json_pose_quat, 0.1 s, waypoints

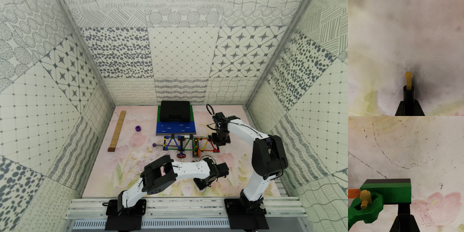R 326 -222 80, 2 0 -100, -5 -100 0, 10. L 111 -102 17, 0 0 -100, 51 -86 0, 10. Camera -99 53 877, 64 0 -77, -1 -100 -1
{"right": {"position": [0.326, -0.222, 0.080], "rotation": [0.002, 1.000, -0.025, 0.011], "gripper": 0.010}, "left": {"position": [0.111, -0.102, 0.017], "rotation": [0.002, 0.964, 0.265, 0.002], "gripper": 0.010}}

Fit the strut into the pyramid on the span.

{"right": {"position": [0.327, -0.222, 0.080], "rotation": [0.002, 1.000, -0.026, 0.008], "gripper": 0.000}, "left": {"position": [0.153, -0.079, 0.078], "rotation": [0.144, 0.927, 0.334, 0.088], "gripper": 0.000}}
